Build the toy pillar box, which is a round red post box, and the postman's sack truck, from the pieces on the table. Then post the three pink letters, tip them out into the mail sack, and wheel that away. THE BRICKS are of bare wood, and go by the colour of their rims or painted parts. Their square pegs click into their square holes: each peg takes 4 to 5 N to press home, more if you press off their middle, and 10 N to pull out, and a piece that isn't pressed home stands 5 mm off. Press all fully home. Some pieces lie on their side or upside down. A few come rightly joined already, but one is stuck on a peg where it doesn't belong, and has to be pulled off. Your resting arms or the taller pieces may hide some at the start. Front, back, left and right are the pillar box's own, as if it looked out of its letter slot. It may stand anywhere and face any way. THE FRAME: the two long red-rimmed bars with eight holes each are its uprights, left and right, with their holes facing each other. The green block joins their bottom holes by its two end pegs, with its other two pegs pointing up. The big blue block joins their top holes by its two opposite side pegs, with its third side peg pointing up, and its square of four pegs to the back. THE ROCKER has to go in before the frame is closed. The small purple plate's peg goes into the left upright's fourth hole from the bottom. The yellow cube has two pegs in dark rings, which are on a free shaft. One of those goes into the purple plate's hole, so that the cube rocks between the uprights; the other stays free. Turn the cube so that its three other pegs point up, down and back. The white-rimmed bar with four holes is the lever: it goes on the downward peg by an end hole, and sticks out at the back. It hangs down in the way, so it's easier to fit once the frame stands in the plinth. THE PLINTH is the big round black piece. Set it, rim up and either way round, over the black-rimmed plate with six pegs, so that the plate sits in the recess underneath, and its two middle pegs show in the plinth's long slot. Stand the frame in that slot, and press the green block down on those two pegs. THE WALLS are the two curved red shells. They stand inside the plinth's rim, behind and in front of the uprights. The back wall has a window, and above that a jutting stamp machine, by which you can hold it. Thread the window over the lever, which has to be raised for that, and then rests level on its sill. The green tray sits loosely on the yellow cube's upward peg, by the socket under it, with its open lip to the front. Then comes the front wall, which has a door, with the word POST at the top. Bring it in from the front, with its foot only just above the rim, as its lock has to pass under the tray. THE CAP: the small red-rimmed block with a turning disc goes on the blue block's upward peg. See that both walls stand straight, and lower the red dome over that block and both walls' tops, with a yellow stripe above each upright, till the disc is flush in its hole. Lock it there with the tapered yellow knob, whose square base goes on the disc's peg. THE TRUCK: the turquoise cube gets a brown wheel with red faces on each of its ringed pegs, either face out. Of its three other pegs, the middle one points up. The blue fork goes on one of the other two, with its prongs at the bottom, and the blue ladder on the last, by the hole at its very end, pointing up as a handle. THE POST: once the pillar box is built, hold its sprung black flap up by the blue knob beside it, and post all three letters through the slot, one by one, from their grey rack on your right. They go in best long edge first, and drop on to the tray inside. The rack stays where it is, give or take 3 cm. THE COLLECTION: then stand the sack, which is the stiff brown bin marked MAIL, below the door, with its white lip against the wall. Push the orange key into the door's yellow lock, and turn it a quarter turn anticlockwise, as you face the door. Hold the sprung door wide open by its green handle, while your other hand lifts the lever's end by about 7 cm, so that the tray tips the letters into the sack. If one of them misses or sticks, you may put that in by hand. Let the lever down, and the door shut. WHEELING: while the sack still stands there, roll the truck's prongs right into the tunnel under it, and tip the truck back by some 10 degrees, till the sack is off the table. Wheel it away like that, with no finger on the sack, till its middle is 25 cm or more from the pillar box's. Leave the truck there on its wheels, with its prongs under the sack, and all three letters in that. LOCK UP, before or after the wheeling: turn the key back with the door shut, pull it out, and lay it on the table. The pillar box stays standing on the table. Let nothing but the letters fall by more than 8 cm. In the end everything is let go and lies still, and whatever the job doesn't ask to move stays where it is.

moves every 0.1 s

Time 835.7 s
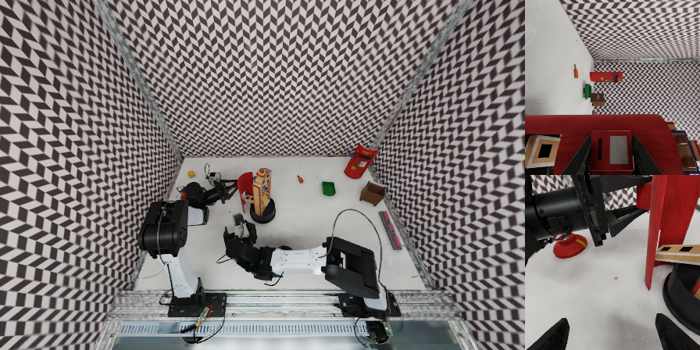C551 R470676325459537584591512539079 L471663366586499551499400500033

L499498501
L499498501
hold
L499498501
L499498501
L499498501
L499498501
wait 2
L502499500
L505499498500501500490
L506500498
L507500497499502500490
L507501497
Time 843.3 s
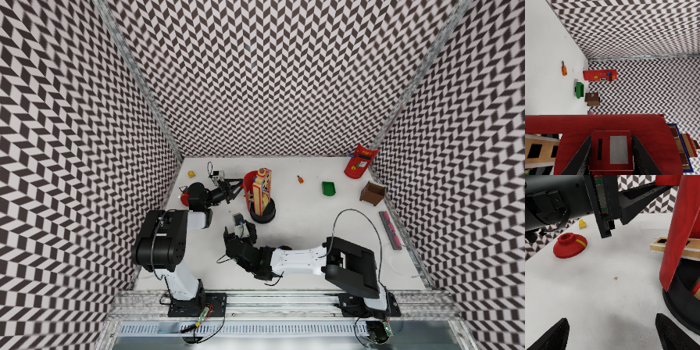C551 R470676325459537584591512539079 L478654362585497552499400497033

L501486503496499500490
L500484504497500500490
L501483504
L502484503
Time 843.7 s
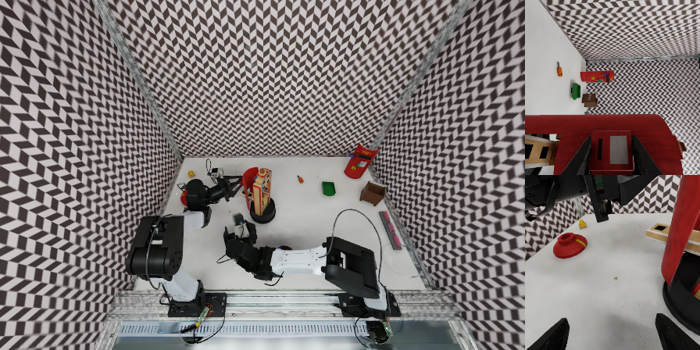C551 R470676325459537584591512539079 L478650362585498553499400497033

L504484502
L507488501
L509492500
L508495501
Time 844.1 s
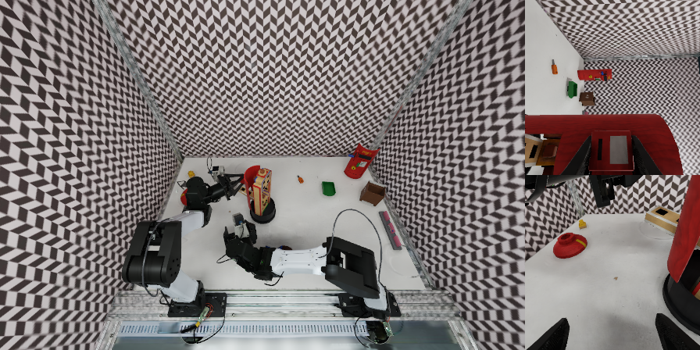C551 R470676325459537584591512539079 L480646361585498552499400498033

L508497501
L507497501
L506497501
L505498500
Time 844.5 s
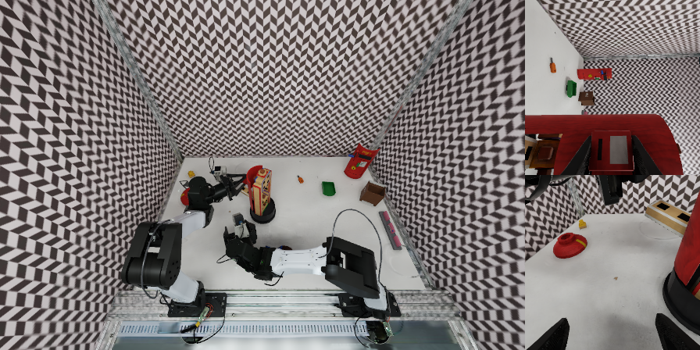C551 R470676325459537584591512539079 L482646360585498552499400498033

L504499500
L503499500
L502500500
hold
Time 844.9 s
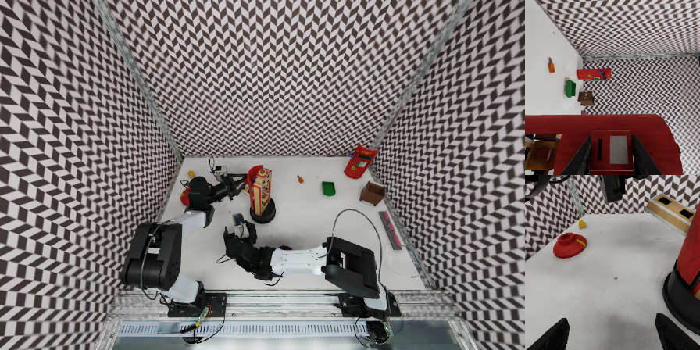C551 R470676325459537584591512539079 L483645360585498553499400497033

L502501501
L502501500
hold
hold
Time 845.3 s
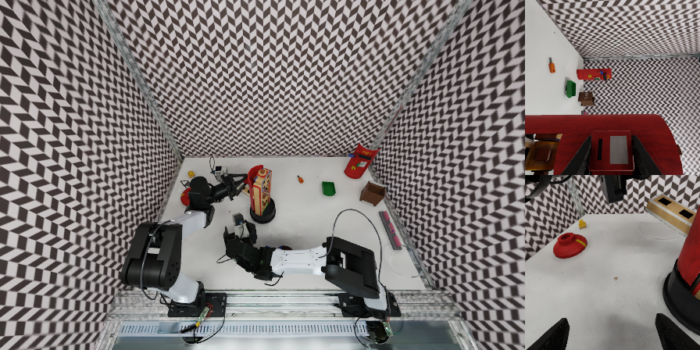C551 R470676325459537584591512539079 L483645360585498553499400498033

hold
hold
L500500500500500500490
L501501500
L501501499499499500490
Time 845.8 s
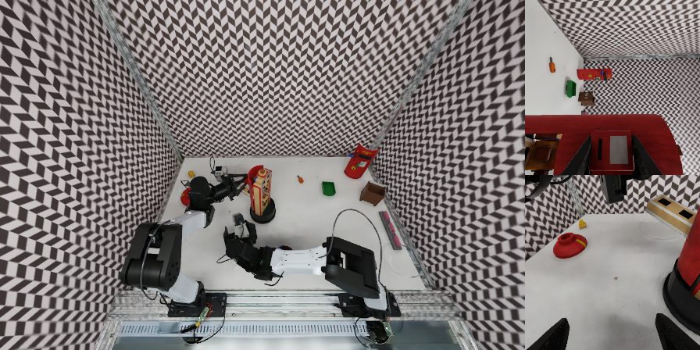C551 R470676325459537584591512539079 L483645360585499553499400499033

L501502499
L501502499
L501502499
L501502499
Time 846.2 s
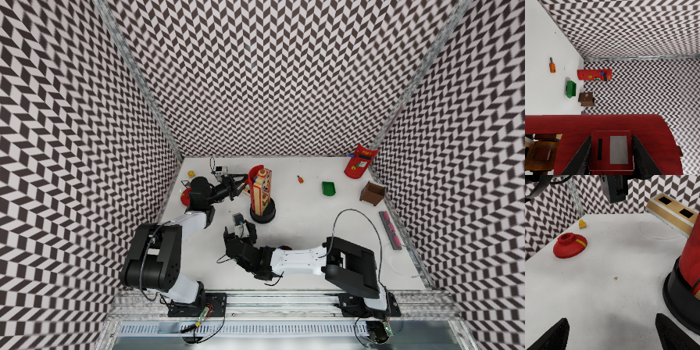C551 R470676325459537584591512539079 L483645360584499554499400499033

L500502499
hold
hold
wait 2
L500504501499499500490
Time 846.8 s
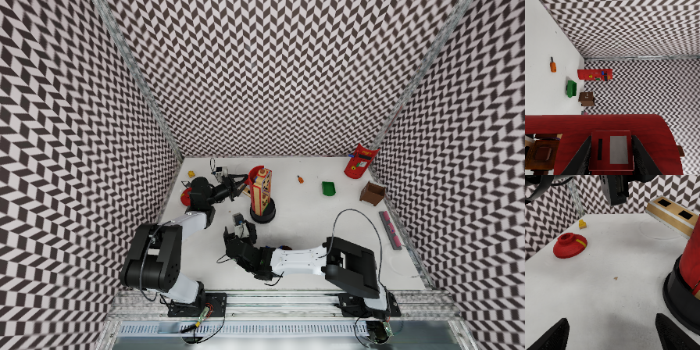C551 R470676325459537584591512539079 L484646360584499554499400499033

L500506501
L500508502498500500490
L500509503
L501509503
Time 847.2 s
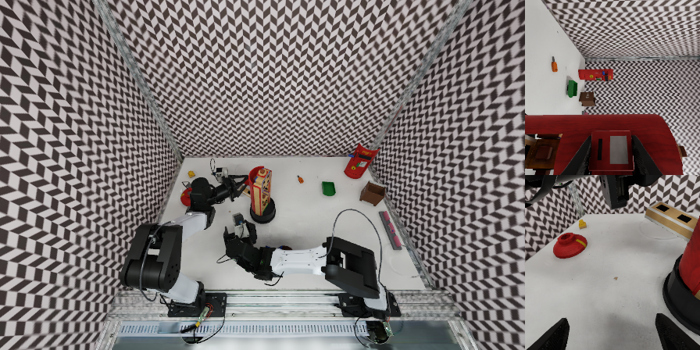C551 R470676325459537584591512539079 L484646360584500554500400500033

L501511503498500501490
L501510503
L500510504
L500510504
L500510504
L500510503
L500510503
L500509503
L500509503
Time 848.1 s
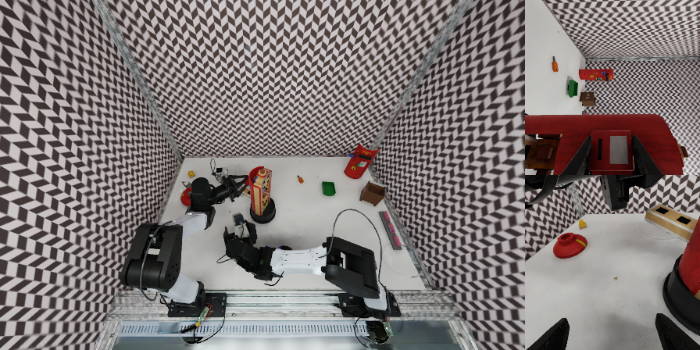C551 R470676325459537584591512539079 L484647360584500554500400501033

L500509503
L500507503
L500504502
L500504502
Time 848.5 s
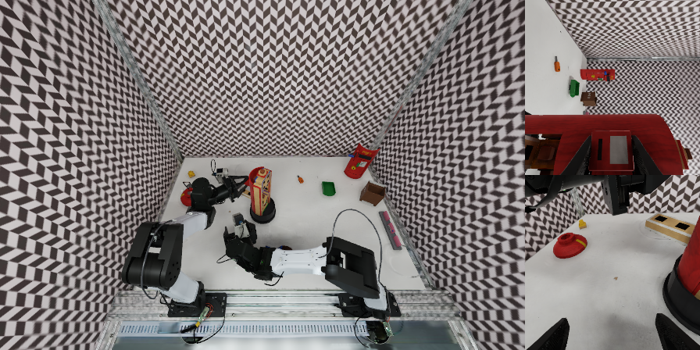C551 R470676325459537584591512539079 L484648360584501554500400501033

L500504502
L500504502
L500504502
L500504502
L500503502
hold
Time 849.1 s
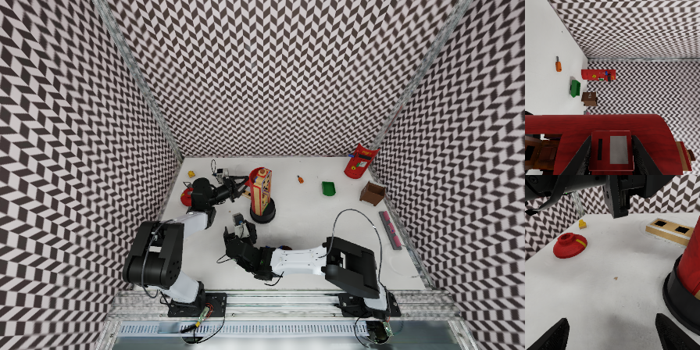C551 R470676325459537584591512539079 L484649360584501554500400502033

hold
hold
hold
L498500500501500499490
L497500500
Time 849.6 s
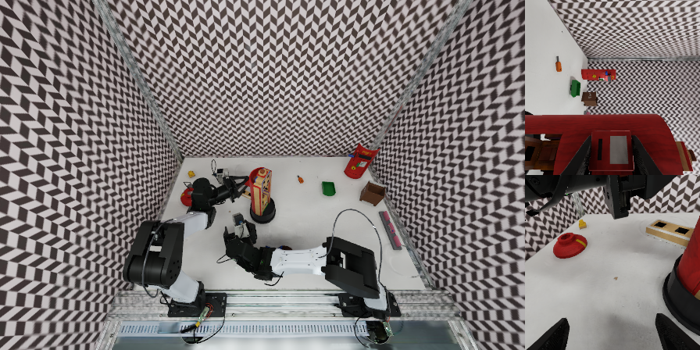C551 R470676325459537584591512539079 L484649360584501554500400501033

L496500500502500499490
L497500499502501499490
L498500499
L498500499
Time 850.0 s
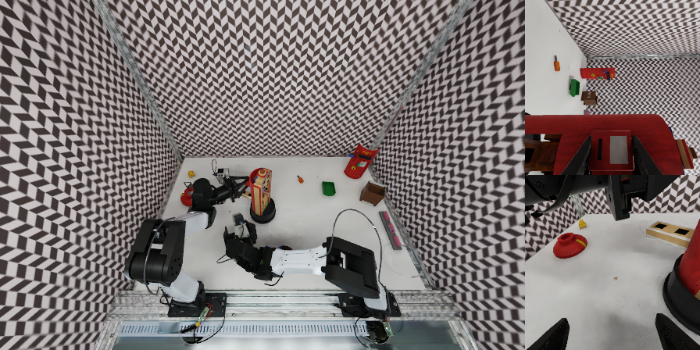C551 R470676325459537584591512539079 L484649360585500552500400500033

L497500499
L497500499
L497500499
L497500499
L497500499
L497500499
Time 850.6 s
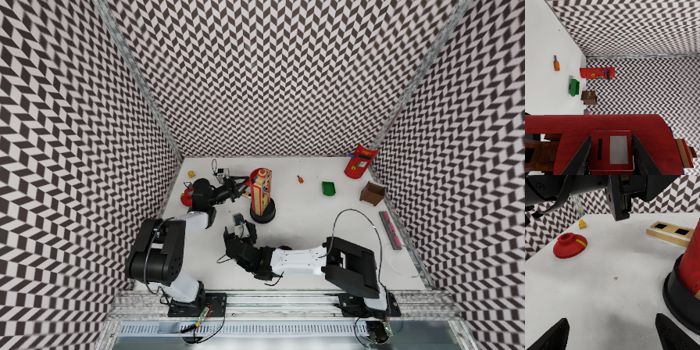C551 R470676325459537584591512539079 L484649360585499552500400499033

L497500499
L498500500
hold
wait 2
L500500500500500499540
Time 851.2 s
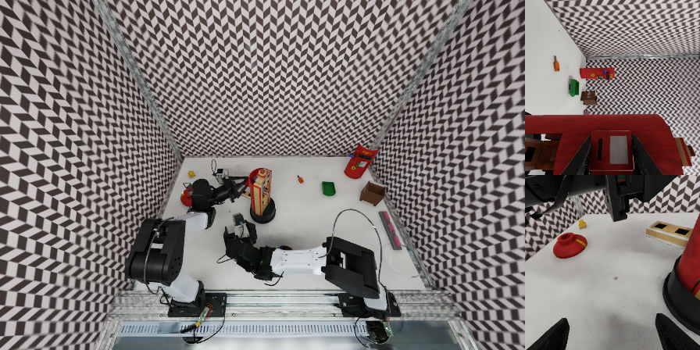C551 R470676325459537584591512539079 L484649360585499552499400499035

L500500500500500499540
L500500500500500500539
L500503500498500500508
L500505500
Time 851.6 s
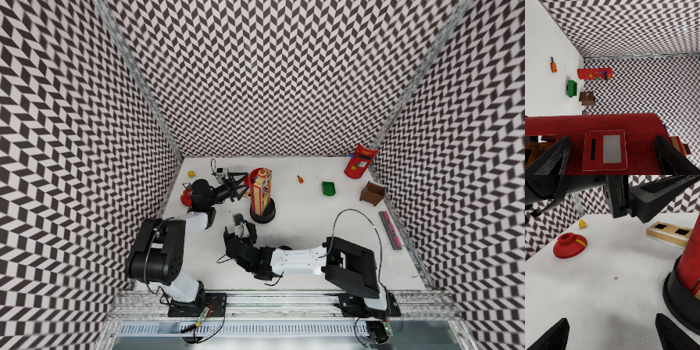C551 R470676325459537584591512539079 L484648360585497552499400497077

L500505500
L500505500
L500505500
L500505500
L500505500
L500504500
L500504500
L500504500
L500503500
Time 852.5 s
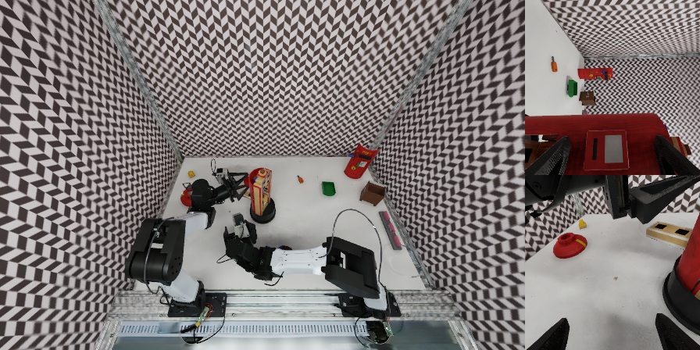C551 R470676325459537584591512539079 L483648360585498552498400498077

L500503500
L500503500
L500503500
L500503500
L500503500
L500502500
hold
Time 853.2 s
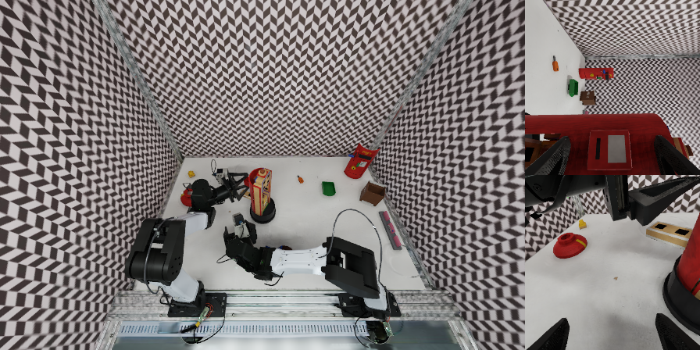C551 R470676325459537584591512539079 L483649360585498552499400499077

hold
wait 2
R501496494
R503491488
R508484483
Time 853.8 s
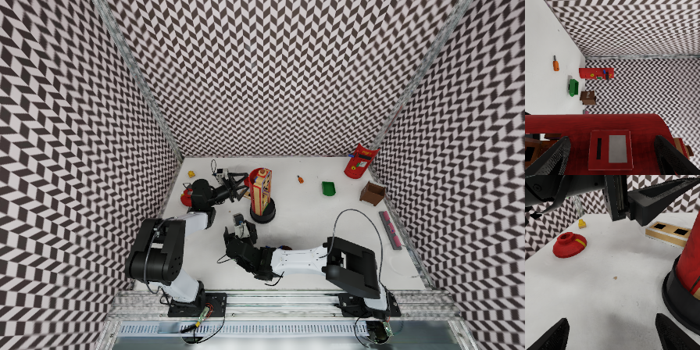C551 R470676325460537584591512539079 L483649360585499552499400500077

R511477477
R517469469
R523466465
R537463466
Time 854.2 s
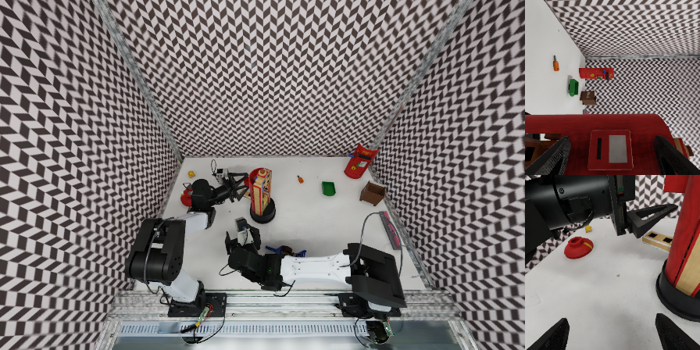C551 R475665315457536583590513541079 L483649360585499552499400500077

R548462470499504498500
R559469500500507497500
R563477527500511496500
R567489543500512494500
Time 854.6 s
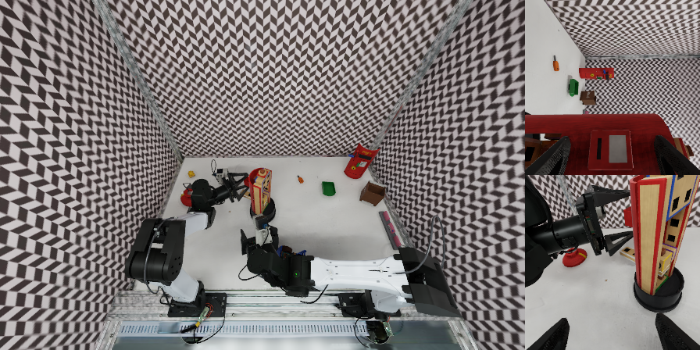C551 R492652316462535586592516535079 L483649360585499552499400500077

R567495548500512493500
R566496539500509493500
R564494533501506495500
R565495526501505495500
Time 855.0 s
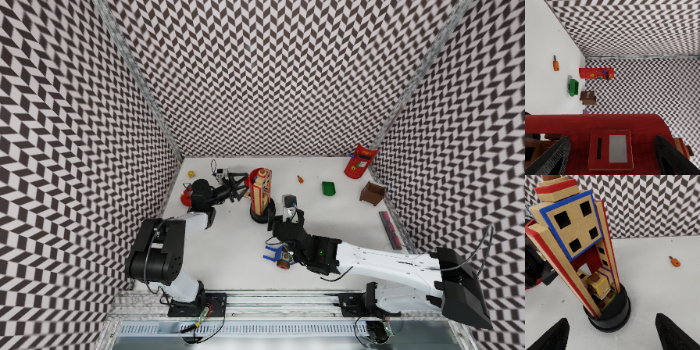C551 R517649331477535591597512520079 L483649360585499552499400500077

R565496523501505495500
R565496519502506496505
R566498516502506495505
R567502509502506495500
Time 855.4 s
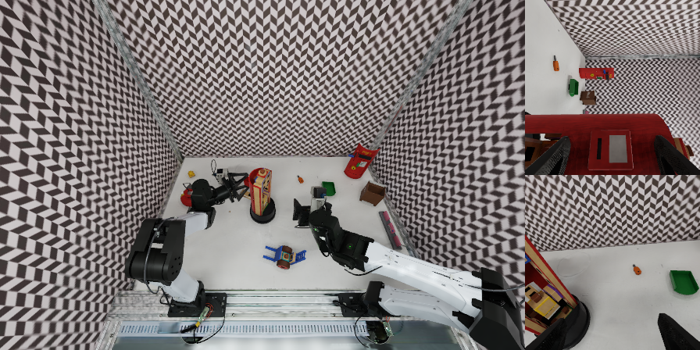C551 R539647337487534593599509510084 L483649360585499552499400500077

R568503506502506495500
R567507500503506495500
R566509496503507494500
R559515499503507493500
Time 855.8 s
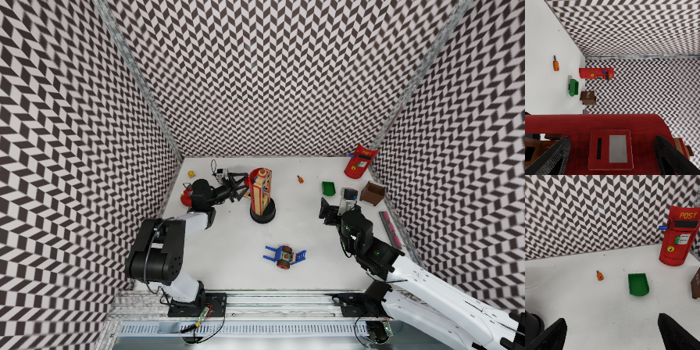C551 R568648338503530595600506495084 L483649360585499552499400500077

R553518505504506493500
R525529528502502494500
R499534548502497496500
R484537558503494499500
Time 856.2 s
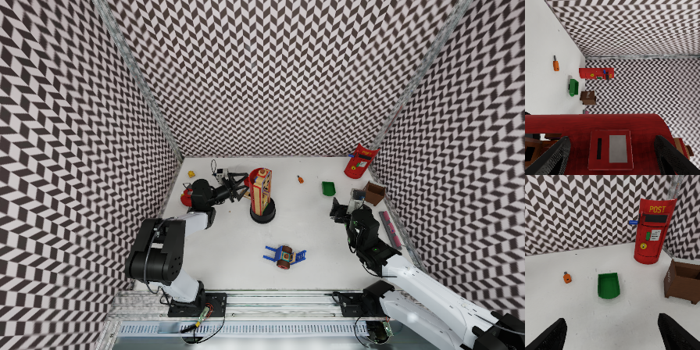C551 R580662346514533593599497486084 L483649360585499552499400500077

R485538555505494501500
R493522544511495504500
R495512538514495505500
R497512529513495505500
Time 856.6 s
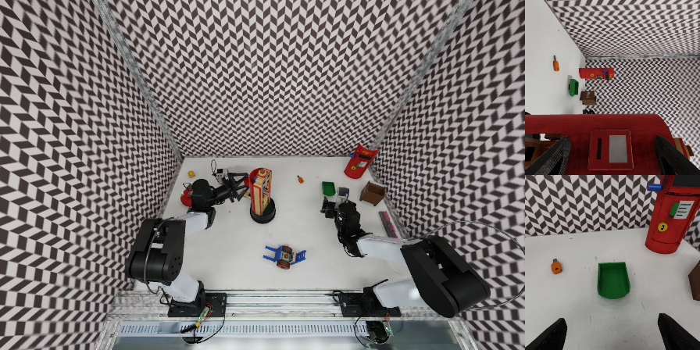C551 R580678358513535593599497488084 L483649360585499552499400500077

R498514523511496504500
R499513517510496503500
R500512513508496502500
R501510510507497501500
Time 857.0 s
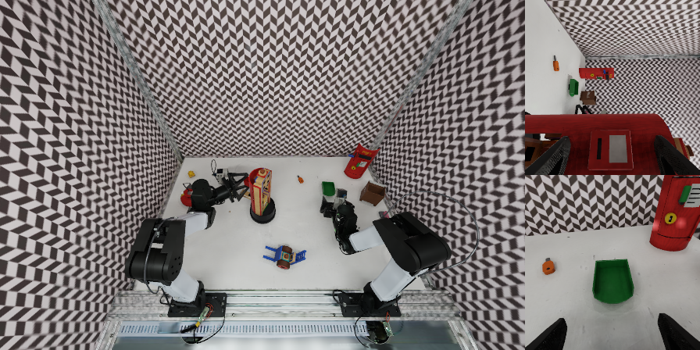C551 R581685363511532594599499489084 L483649360585499552499400500077

R501510508506497501500
R500510505505497501500
R500510504504497501500
R499506506504497501500
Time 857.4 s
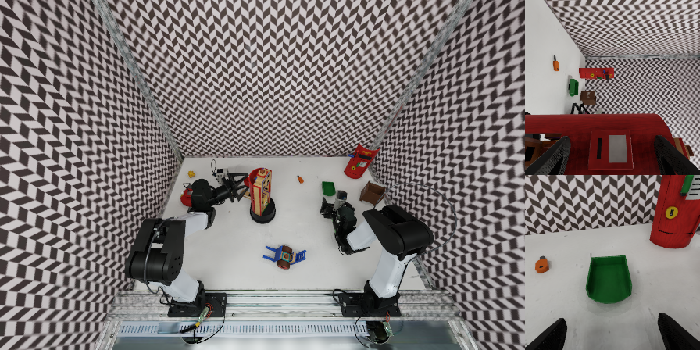C551 R583690364510529595599500489084 L483649360585499552499400500077

R498505508503498500500
R498503510502498500500
R497501512502498500500
R497501511
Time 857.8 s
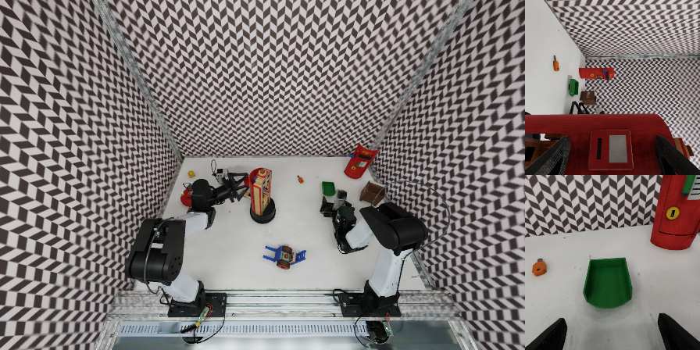C551 R583690366510527596599500489084 L483649360585499552499400500077

R497504510
R497506508
R498505508
R497505506
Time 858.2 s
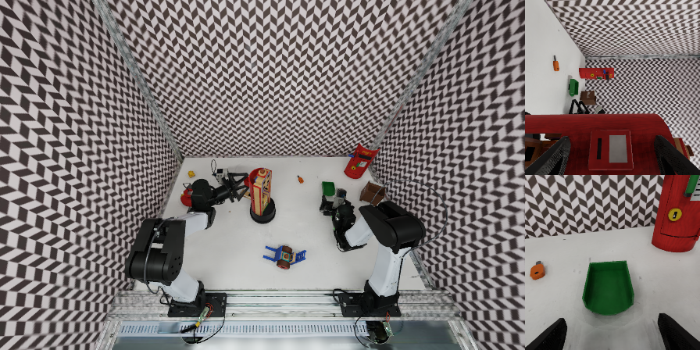C551 R584691368510527596599501489084 L483649360585499552499400500077

R497504504
R497505503
R497505502
R497505502
R497505502
R497505502
R497505502
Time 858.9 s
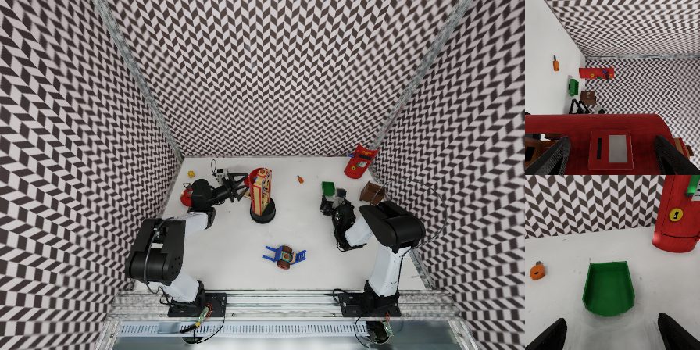C551 R583691368510527596599500490084 L483649360585499552499400500077

R497504502
R498501502
R499499502
R499498502
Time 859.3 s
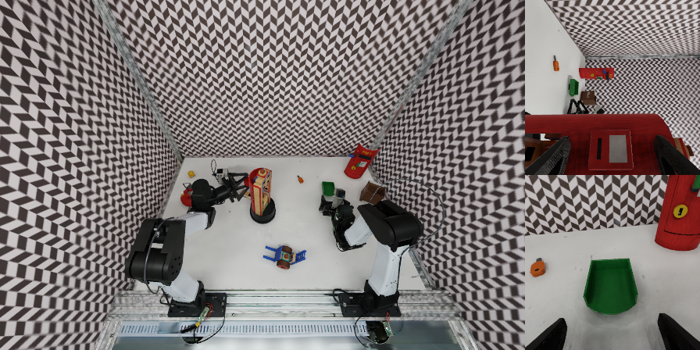C551 R583692369509527596600500491084 L483649360585499552499400500077

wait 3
R500500503
R500501505
R501503508
R501503511499500499500
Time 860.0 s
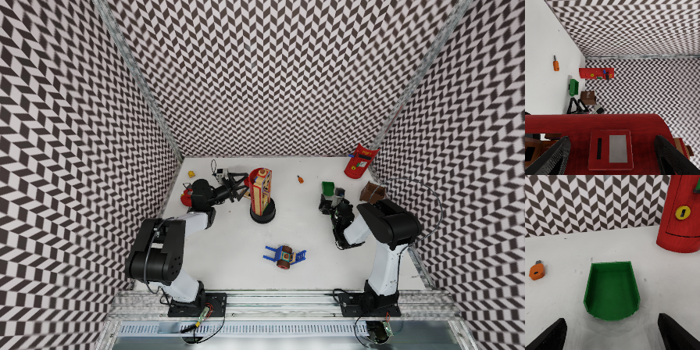C551 R583692370509527596600500491084 L483649360585499552499400500077

R501504512
R501505511
R501508507
R501510506497500499500
